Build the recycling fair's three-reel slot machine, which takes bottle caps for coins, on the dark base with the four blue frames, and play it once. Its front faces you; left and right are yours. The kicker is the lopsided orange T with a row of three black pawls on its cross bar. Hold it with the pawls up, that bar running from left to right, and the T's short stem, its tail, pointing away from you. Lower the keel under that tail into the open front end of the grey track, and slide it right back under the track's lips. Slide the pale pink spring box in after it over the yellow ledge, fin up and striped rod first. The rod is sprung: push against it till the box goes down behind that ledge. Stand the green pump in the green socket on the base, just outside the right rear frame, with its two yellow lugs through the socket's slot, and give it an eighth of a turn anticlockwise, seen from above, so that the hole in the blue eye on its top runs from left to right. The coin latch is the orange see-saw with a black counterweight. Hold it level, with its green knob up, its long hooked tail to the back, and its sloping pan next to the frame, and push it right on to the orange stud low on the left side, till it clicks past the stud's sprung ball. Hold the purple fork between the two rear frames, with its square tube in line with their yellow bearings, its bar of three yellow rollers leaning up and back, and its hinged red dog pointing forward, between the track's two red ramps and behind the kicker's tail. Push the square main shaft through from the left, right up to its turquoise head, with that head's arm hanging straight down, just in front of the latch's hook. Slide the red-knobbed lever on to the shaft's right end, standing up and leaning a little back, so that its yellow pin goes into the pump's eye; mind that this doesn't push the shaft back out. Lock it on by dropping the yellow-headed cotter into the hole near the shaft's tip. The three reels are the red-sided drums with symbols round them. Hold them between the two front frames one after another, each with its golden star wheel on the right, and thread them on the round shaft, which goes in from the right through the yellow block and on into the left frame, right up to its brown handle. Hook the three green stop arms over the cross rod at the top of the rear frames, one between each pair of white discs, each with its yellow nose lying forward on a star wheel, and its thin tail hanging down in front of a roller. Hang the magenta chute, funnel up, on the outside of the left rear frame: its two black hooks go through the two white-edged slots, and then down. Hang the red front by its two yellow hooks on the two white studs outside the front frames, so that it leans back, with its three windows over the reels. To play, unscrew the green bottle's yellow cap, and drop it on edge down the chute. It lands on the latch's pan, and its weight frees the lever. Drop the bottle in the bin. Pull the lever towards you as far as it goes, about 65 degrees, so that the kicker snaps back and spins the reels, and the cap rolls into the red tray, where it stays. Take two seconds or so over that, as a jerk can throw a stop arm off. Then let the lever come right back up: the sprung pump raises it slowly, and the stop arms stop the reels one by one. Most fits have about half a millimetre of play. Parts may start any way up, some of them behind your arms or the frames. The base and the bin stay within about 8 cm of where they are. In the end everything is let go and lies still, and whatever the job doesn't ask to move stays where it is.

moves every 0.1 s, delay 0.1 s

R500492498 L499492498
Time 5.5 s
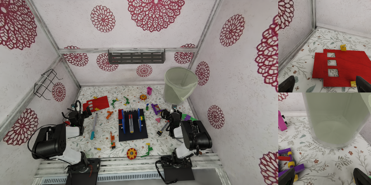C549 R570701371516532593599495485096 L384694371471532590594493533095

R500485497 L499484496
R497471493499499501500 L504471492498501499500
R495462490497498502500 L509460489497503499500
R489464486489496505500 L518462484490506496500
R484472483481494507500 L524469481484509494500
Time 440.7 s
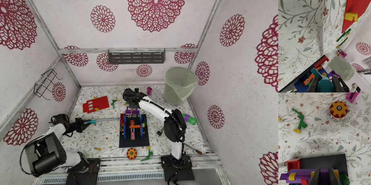C549 R496681371501585552600501496014 L408699345556558558493433574020

L506496514506505498490
L507497513506505498490
L507496512506504498490
L505495510506503498490
L503494508505502498490
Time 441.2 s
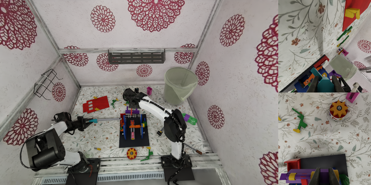C549 R496681371501585552600501496014 L410700348559557556496432573020

L501494507505502499490
L501494506505502499490
L502495505505502498490
L502496504504501498490
L502496504504501499490
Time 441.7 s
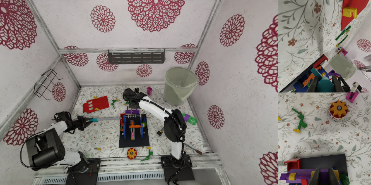C549 R496681371502585552600501496014 L410699349560556557496431572020

L501497503503501499490
L501499501
hold
hold
hold
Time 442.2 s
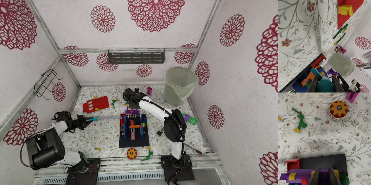C549 R496681371502585552600501496014 L410698350561554558496429570020

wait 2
R500500500
R500502499499500500490
R500504497498500500490
R500506496497500501490
R500508494496501501490
R501509494495501501490
R502506495496501501490
R504505496497501501490
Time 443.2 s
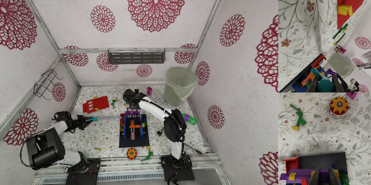C549 R497683370501587549600500496014 L410698350561554558496429570020

R504504496497499500490
R502502496497497501490
R499500496497494501490
R497500495497491500490
R497499493498491500490
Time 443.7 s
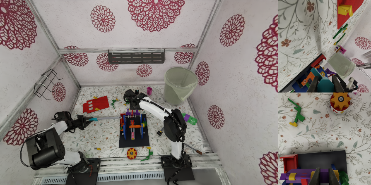C549 R497685369500589546600500499014 L410698350561554558496429570020

R497498492499493500490
R498496491499495501490
R498493489500497501490
R498491488
R499491488
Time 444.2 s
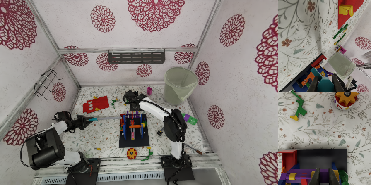C549 R497688367498590543600500505014 L410698350561554558496429570020

R500492488
R500493489
R500493490
R500494492
R501495495
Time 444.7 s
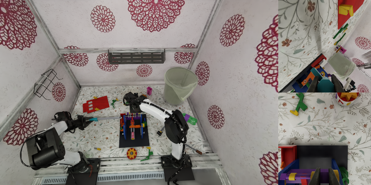C549 R497689363497591542600500507014 L410698350561554558496429570020

R501496497503501501490
R501494498503501501490
R500492498
R500490499
R500490499
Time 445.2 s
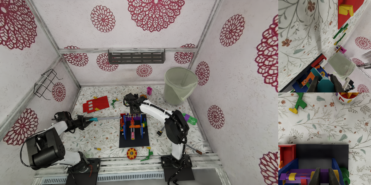C549 R497690362497591542600500506014 L410698350561554558496429570020

R500490499
R500490499
R500491499
R500494500
R500498500
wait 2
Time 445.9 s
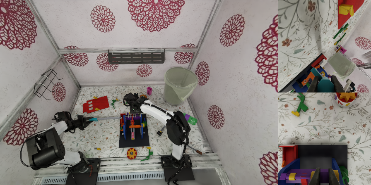C549 R497687362497589545600501506014 L410698350561554558496429570020

hold
R500502499
R500502499
R500502499
hold
hold
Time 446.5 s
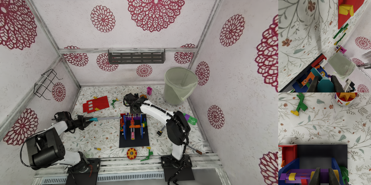C549 R497688362497590544600500506014 L410698350561554558496429570020

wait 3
L503504500
L505507499
L505508500
L503506503
L501505506
L502505506501498502490
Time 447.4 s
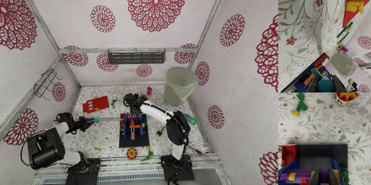C549 R497688362497590544600500506014 L413701348563554557496430571020

L502506506501498502490
L500504506501497502490
L497502507502497502490
L496500507502498502490
L496499506
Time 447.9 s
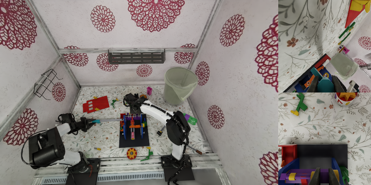C549 R497688362497590544600500506014 L414703348562554557496430571020

L497499505
L497499505
L497499505
L498499504
L499499502
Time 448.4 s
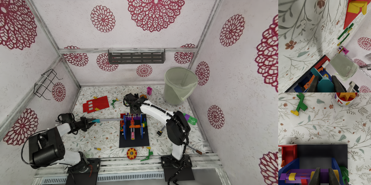C549 R497688362497590544600500506014 L413703349561554558496429570020

L499499502
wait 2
L501498501
L503497502
L504497503
L504496503
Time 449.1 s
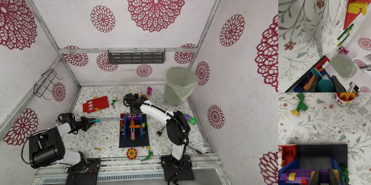C549 R497688362497590544600500506014 L414704350561554557496429571020

L502497502
L500497501
L499497501
L500497500
L500497500
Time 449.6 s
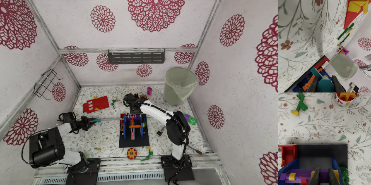C549 R497688362497590544600500506014 L415703350561555557496430571020

L500497500
L500498500
hold
hold
hold
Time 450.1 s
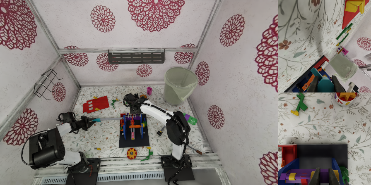C549 R497688362497590544600500506014 L415703350561554558496429570020

L500501499500500499490
L499501498
L499501498
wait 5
L501500500
L502500500501501499490
L505500500
L507499500
L509498501
L509497502
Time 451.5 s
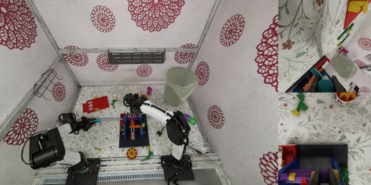C549 R497688362497590544600500506014 L415704350561554558496429570020

L510496502
L513497501
L516498500499502498490
L500500500500500500490
hold
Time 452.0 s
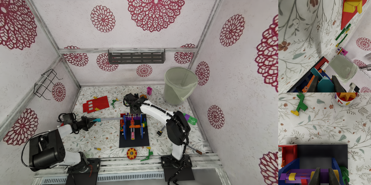C549 R497688362497590544600501506014 L415703351558554561497427568020

hold
L503500499
L500500499
L497500499498501497490
L495499499497502497490
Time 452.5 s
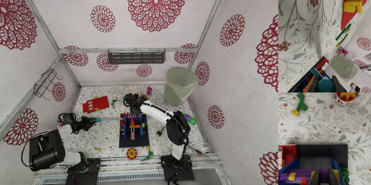C549 R497688362497590544600501506014 L415703350559554560497427569020

L493498500497503497490
L495495503499503498490
L498495502
L500496501
L500496502
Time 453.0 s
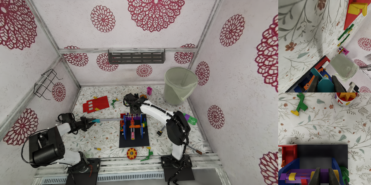C549 R497688362497590544600501506014 L414704349561554557496430571020

L499496503
L499496504
L498496504
L499497502
hold
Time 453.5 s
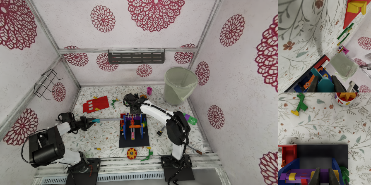C549 R497688362497590544600501506014 L413703350562554557496429571020

hold
hold
L502500500501499501490
L505500501
L506500501
L507500500
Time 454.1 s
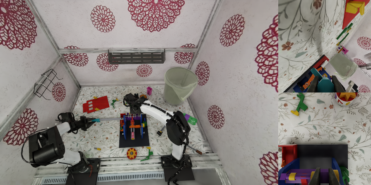C549 R497688362497590544600501506014 L413703350562553557496429570020

L506501498
L503502498
L501503499
L501503499
L501503498
